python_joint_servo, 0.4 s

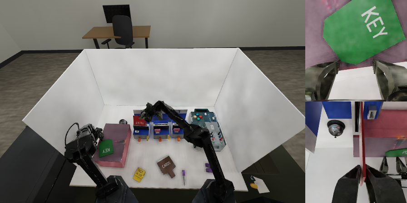R joints 34 43 -37 -142 -62 -66, 455 169 236, 1 69 -72, -100 2 1, 3. L joints 31 11 29 -2 51 -47, 293 467 129, 0 0 -100, -98 20 0, 61. Camera -123 36 1010, 69 4 -72, 3 -100 -3
right.servo_j([0.587, 0.744, -0.647, -2.471, -1.080, -1.154])
right.gripper.move(0.003)
left.servo_j([0.544, 0.190, 0.505, -0.030, 0.883, -0.824])
left.gripper.move(0.061)

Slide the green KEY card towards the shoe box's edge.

right.gripper.move(0.000)
left.servo_j([0.528, 0.161, 0.547, -0.032, 0.866, -0.884])
left.gripper.move(0.062)
